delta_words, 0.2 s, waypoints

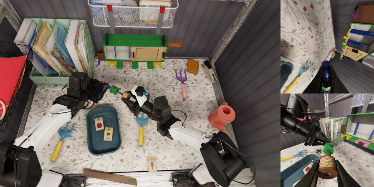R -25 692 344, -84 10 53, 54 8 84, 38. L -132 717 409, 51 57 64, 21 -81 55, 16. Camera 908, 5 89 46, 100 -5 0

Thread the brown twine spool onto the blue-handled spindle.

R left 1 down 10 away 4 tipnear 1 tipright 1 close 38 L right 0 tipaway 0 close 16
